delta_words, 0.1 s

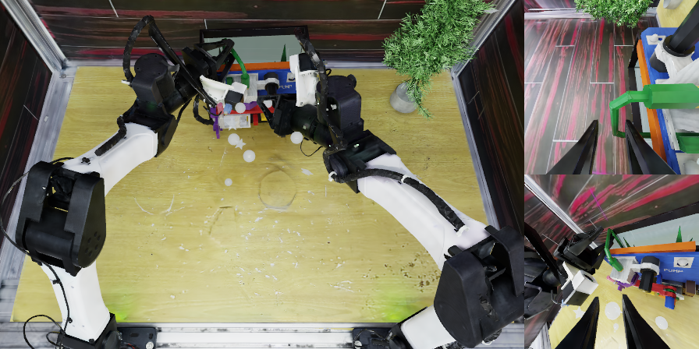R 19 600 435, -67 34 66, 72 53 45, 31. L -63 589 548, 71 -2 71, 1 100 2, 34. Camera 857, 1 91 42, 100 -1 0

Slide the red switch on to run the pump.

R right 25 down 25 near 1 ccw 1 tipright 3 open 6 L left 20 down 2 near 22 cw 1 open 1
